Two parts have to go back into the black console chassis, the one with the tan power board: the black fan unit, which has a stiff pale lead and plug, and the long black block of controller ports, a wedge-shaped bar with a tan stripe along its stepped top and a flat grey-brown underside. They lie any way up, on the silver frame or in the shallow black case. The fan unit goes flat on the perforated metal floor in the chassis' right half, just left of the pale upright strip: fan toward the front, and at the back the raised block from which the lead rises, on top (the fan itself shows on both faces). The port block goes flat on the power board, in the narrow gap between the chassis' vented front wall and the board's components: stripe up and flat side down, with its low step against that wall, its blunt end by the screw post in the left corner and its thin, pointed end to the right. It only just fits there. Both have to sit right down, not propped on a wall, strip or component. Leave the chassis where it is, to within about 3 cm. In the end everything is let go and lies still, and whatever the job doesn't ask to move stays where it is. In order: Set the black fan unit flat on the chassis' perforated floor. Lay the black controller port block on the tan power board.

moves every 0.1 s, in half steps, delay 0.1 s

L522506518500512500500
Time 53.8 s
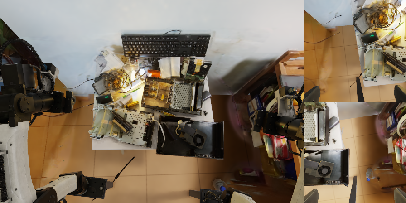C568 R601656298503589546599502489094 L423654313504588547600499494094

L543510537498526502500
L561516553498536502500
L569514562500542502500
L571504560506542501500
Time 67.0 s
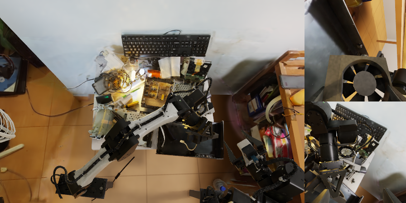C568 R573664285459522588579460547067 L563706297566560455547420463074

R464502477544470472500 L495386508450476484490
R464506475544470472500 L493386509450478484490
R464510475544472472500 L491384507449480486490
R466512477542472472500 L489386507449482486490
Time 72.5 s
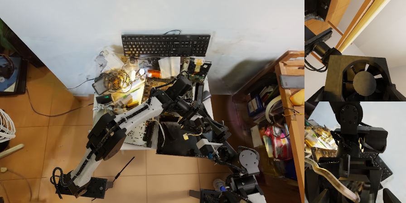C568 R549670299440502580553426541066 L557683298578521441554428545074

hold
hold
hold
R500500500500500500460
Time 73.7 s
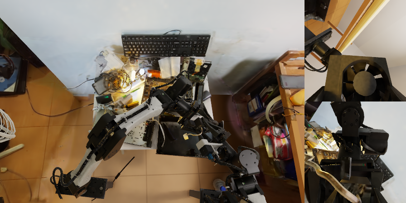C568 R548670299440503580552426542042 L557683298578521441553428544093

R502496500
hold
hold
L477494516
L453488534
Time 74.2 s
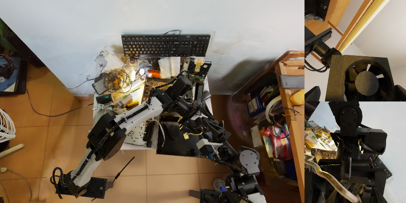C568 R548670299440502580553426542042 L557683298578521441553428544093

L434482550500498502500
L421474561
L416484549503492514500
L414496531505490530500
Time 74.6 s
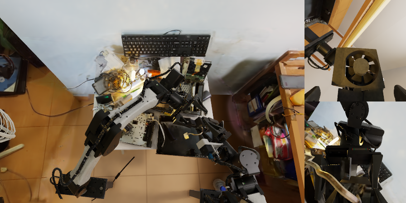C568 R548670299440502580553426542042 L547680308580524445552427543093

R500500520487506507490 L413506519506484542500
R499500540471510514490 L413502519510480547500
R501500558459516519490 L410496524514478549500
R501512564450520524490 L404478524520476548500
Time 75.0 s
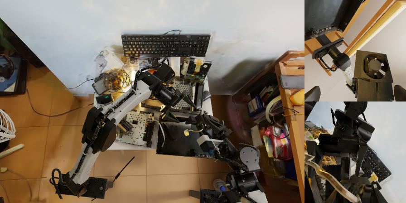C568 R549667305443504582557430543042 L536686313577542451563439547093

R501528562444522525490 L404468522522476548500
R499538560440522527490 L404468522524476548500
R499542560440524525490 L405480516520476550500
R497546558440526525490 L407492514518474551500
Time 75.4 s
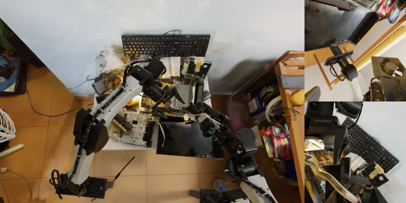C568 R550668318452519586571451551042 L524685317568565466572450548093

R497552556442528525490 L412506503514474551500
R495556555442528525490 L413516493510474551500
R497562554442532523490 L415522487510474551500
R496564552444532523490 L416524485510472549500
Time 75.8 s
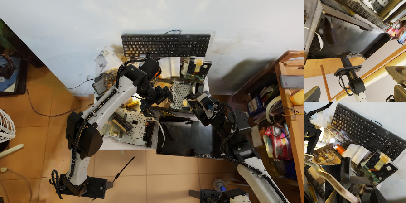C568 R550671328460532586581468550042 L515690317556579474577463552093

R494568551444534521490 L416522483512472549500
R496574549444536521490 L417518487516472547500
R494580545445538519490 L419514491520474544482
R496586543447540516490 L421512491524474542482
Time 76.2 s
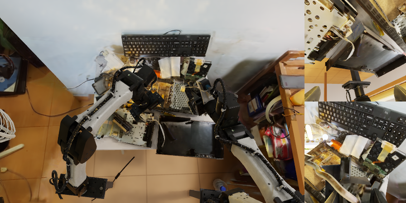C568 R549677339469546583590487541042 L502697314538591481578481560086

R495592539447542514490 L421510493526474542481
R497594536449544512490 L419508495528474542490
R499598532451546510490 L416506499529474540494
R498602528451548510490 L414506499529474540500
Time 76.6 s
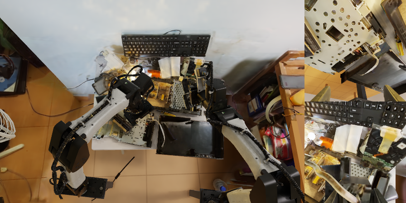C568 R549688350483561577598501521042 L490703310518598491574493567067

R500604520454546506490 L418502499529476538500
R501600510458544504490 L426496502529478534500
R502590498462538501490 L436492503528482528500
R503570488470526499490 L454486506524486520500
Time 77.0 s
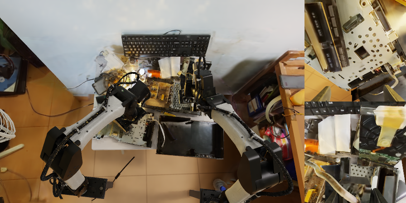C568 R548697356493570571600507503042 L482705309505600498570498571067

R503562484474522498490 L460484505521488516500
R502558482476520496490 L464484505521488516500
R499560486478518496490 L462486501519488514500
R498560482477516494490 L464484501517488515500
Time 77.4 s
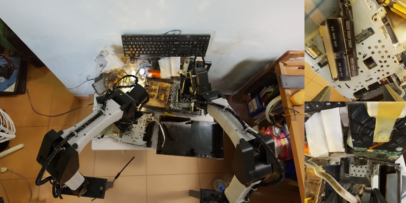C568 R549702358498574567599509493042 L477707308497600503568499573067

R498560478477514494490 L468482503517490513500
R498554480477514494490 L470482503517490513500
R498554480479514494490 L470482501517492511500
R498554480479514494490 L468482501517492511500
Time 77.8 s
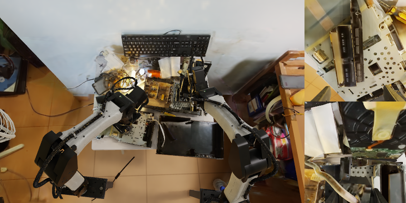C568 R549704360501576566599509488042 L475707308494600505567500574067

R498550474479510494490 L474480502515492509500
R498546472479506494490 L478480504515492507500
R497540470481504494490 L482480505513494507500
R498538472483504493490 L484480503512494505500
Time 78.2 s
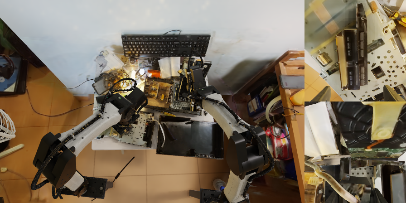C568 R549706360503577564598509485042 L474707308492599507566500575067

R498538472483502493490 L484480503512494505500
R498538472483502491490 L484480503512494505500
R498534474485502493490 L488482503510496505500
R500526480490502495490 L492488501506498503500
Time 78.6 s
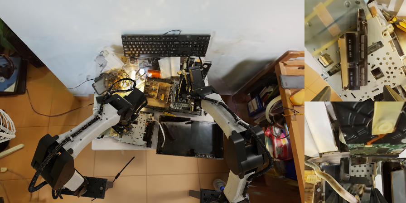C568 R548709358505579561598507484042 L473705309491599511565497576067

R503512488494502497490 L494496499
R505504494 L496500496
R504502496 L496502496
L498500496
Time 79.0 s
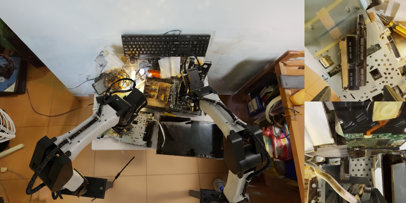C568 R549710356506581558598505483042 L472705309489599513564497577067

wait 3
R496504498
R492510499498498500490
R494518497
R494528497494498499490
R496536496492498497490
